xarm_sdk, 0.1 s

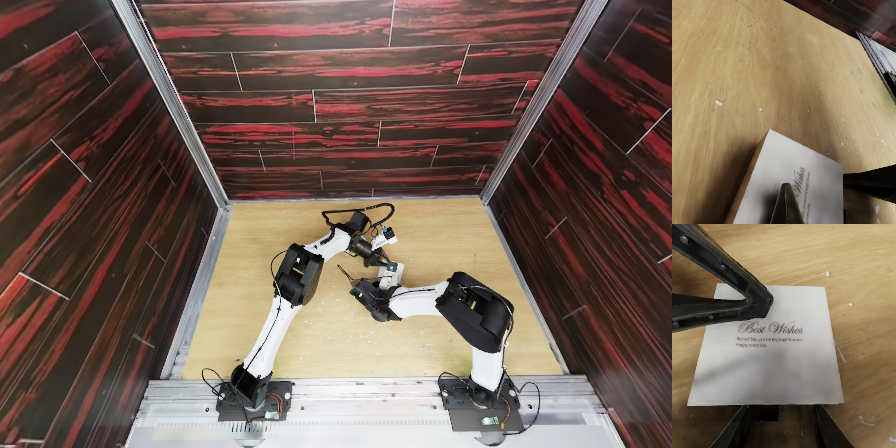R 317 -103 15, 71 -30 -63, -35 -93 5, 45. L 387 -108 49, -28 -83 -48, -91 7 42, 0. Camera -112 61 892, 63 1 -78, -1 -100 -3
right.set_servo_cartesian([317.0, -102.8, 14.5, 175.7, -50.5, -17.3])
right.set_gripper_position(405)
left.set_servo_cartesian([387.2, -108.1, 48.9, 139.0, -50.6, -60.3])
left.set_gripper_position(0)

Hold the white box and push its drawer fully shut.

right.set_servo_cartesian([321.2, -97.1, 20.4, 178.4, -50.0, -18.9])
right.set_gripper_position(413)
left.set_servo_cartesian([386.2, -106.2, 39.4, 139.5, -48.9, -60.2])
